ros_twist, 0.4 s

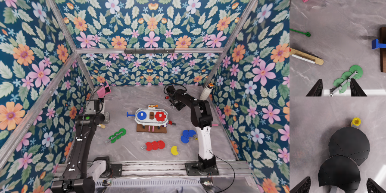R 480 -237 35, 27 -39 -88, -83 -55 -1, 80. L 269 314 212, 57 0 -82, 0 -100 0, 41. Camera -119 62 883, 64 -1 -77, -1 -100 0

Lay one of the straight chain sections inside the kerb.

right_twist: {linear: {x: 0.001, y: -0.001, z: -0.001}, angular: {x: 0.00, y: 0.01, z: 0.01}}
right_gripper: {position: 0.081}
left_twist: {linear: {x: 0.000, y: 0.000, z: 0.000}, angular: {x: 0.00, y: 0.00, z: 0.00}}
left_gripper: {position: 0.042}
